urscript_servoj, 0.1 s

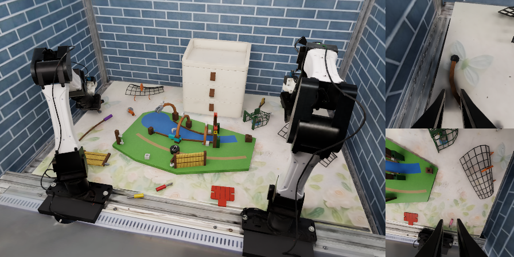R joints -7 77 76 -74 -5 -22, 267 -325 209, 25 6 -97, 25 -97 0, 24. L joints 25 119 66 3 11 12, 460 491 23, 65 10 -75, 17 -99 1, 28. Camera -467 -153 704, 77 15 -62, 20 -98 0
servoj([-0.1230, 1.3474, 1.3192, -1.2950, -0.0869, -0.3800]) # right
rq_move(189) # right
servoj([0.4363, 2.0707, 1.1433, 0.0582, 0.1868, 0.2038]) # left
rq_move(176) # left

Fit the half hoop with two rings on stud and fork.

rq_move(188) # right
servoj([0.4304, 2.0736, 1.1723, 0.1002, 0.2052, 0.2147]) # left
rq_move(175) # left
